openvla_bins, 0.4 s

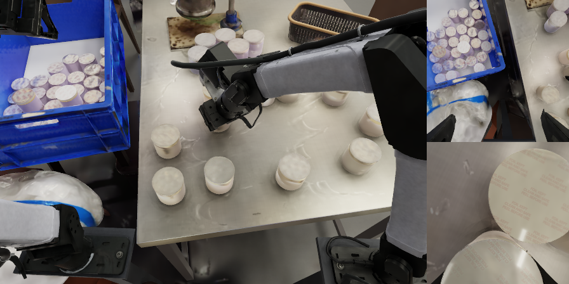R 14 -66 687, -21 15 97, 86 -45 26, 65. L -309 -179 431, 4 6 100, 100 5 -4, 92. Camera 565, -3 -55 -83

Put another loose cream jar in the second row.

128 127 128 128 128 128 255 128 128 128 128 128 128 255
